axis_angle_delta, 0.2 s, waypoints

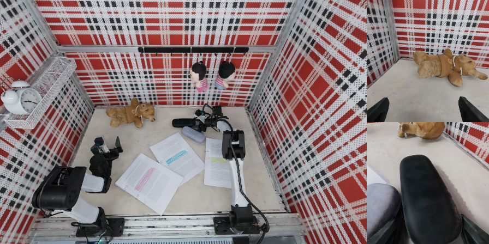R 589 -140 18, 25 88 -41, 96 -27 0, 78. L 375 326 148, 99 17 -4, 17 -98 4, 92. Camera -112 -52 899, 63 -2 -78, -2 -100 1

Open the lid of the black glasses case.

right position: 0.3 -0.2 -1.2; rotation: -0.48 0.27 -0.84 1.9; gripper: 7.7
